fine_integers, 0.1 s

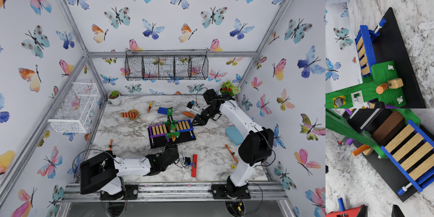R 330 -121 185, 0 53 -85, 82 -49 -31, 26. L 221 -10 109, 75 -46 -48, -46 17 -87, 0. Camera -117 68 881, 63 0 -78, -1 -100 0
33030,-12140,18549,-23339,-12090,-3382,2613,22054,-1046,10928,-12589,20135,-12539,0

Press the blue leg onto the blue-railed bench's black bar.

33828,-12766,16607,-25925,-10059,-3338,2495,22105,-1115,11066,-12616,20058,-12668,0
